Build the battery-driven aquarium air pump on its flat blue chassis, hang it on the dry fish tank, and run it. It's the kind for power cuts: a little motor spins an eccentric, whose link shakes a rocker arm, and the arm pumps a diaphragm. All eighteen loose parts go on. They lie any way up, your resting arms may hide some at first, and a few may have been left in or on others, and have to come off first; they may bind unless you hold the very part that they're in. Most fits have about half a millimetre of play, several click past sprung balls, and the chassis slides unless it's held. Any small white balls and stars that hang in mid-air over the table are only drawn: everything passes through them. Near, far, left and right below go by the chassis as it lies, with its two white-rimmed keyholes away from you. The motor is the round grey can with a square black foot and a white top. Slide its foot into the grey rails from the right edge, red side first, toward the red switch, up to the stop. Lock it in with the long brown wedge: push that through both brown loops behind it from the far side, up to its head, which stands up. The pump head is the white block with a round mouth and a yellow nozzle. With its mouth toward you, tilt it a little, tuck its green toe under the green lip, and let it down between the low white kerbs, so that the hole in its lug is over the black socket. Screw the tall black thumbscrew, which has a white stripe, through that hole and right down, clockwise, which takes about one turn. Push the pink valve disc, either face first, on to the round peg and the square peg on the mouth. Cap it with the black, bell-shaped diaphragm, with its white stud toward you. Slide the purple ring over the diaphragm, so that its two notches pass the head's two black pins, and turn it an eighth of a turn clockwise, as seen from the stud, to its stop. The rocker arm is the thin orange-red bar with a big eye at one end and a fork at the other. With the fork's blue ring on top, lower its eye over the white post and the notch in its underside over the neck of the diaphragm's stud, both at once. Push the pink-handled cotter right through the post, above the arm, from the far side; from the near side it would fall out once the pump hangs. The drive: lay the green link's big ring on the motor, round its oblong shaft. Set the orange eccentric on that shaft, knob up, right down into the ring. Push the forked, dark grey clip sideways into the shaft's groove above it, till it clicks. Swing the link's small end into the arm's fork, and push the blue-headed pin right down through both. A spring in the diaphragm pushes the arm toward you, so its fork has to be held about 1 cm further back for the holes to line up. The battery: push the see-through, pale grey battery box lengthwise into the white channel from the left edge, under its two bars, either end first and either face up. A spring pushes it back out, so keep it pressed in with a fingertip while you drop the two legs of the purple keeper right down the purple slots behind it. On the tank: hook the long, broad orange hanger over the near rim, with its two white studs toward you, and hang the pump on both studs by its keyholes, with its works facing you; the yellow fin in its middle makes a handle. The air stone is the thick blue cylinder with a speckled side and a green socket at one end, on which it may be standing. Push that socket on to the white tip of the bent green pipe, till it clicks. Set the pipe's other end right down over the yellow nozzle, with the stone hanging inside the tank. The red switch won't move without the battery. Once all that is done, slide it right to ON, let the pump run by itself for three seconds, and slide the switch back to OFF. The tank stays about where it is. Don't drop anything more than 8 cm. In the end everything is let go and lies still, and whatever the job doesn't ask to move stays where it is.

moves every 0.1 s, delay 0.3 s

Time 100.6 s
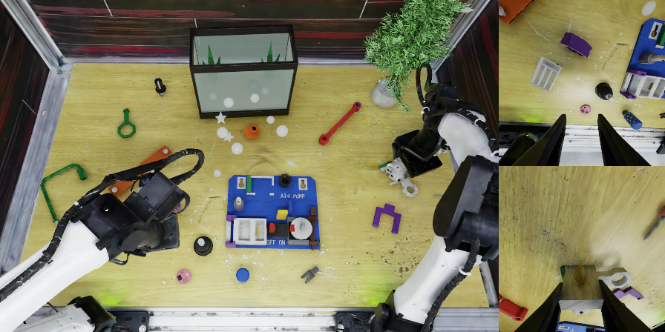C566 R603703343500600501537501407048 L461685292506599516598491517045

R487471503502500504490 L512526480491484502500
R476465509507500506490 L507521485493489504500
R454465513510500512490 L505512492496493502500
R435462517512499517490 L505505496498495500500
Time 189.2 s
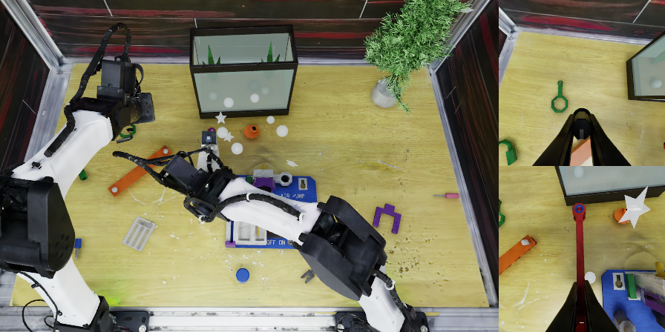C566 R481698337494578562600505503009 L436683374492579561599499513020

R499520507 L500503500
R499519505 L500503500
R498513502 L500503500
R498509501 L500503500
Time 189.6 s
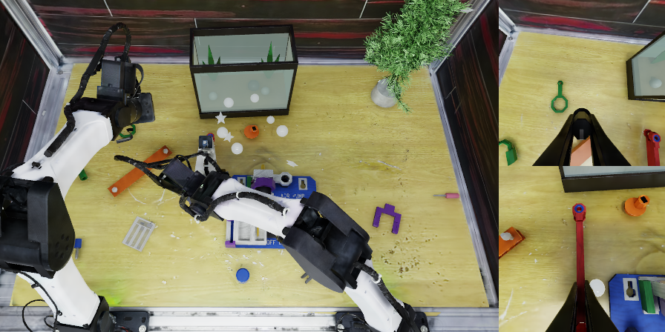C566 R480706338497579561600502504009 L436683374493579561599499513020

R499508500 L500503500
R500509499 L500503500
R501509499 L500502500
R501509499
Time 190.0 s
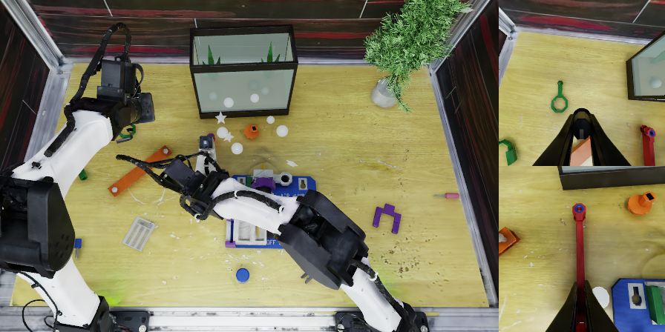C566 R480708339496579561600502503009 L436683374493579561599499513020

R501509498
R502508498
R502506498
R502503499
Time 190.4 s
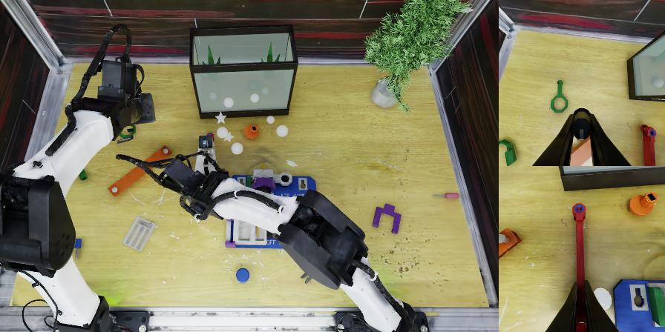C566 R479708339496579561600503504009 L436684374492579561599499513020

hold
hold
hold
R500500500500500500523
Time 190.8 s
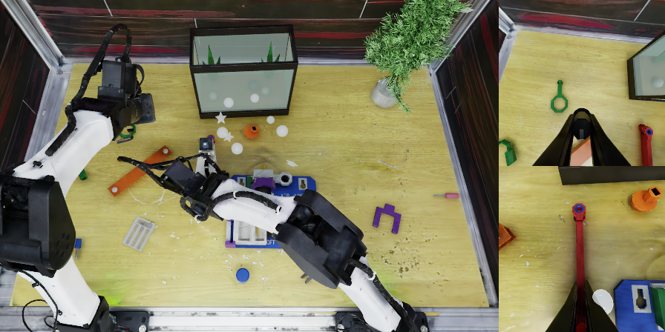C566 R480710339496579561600502504009 L436684374492579560599499513019

R500500499500500500523
R500500500500500500518
hold
hold
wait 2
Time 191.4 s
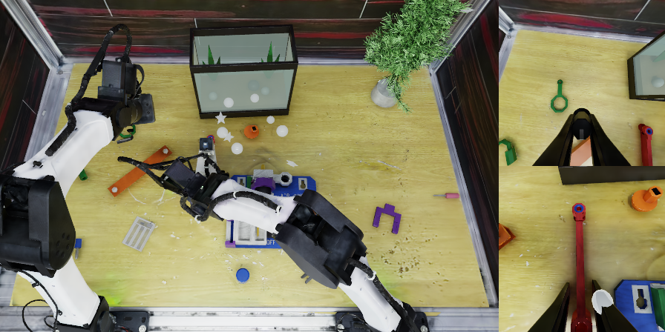C566 R480710339496579561600502504031 L436684374492579560599500513019

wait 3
R501493493
R502486486499500499500
R503477482 L508489499503502500500
R501466481501501502500 L515479499505504499500
R504451479503503505500 L535468497508509499500
R506439481506506509500 L554457495510515498500
R517435473507513511500 L570453491512519498500
R527437464508518511500 L574454489511521498500
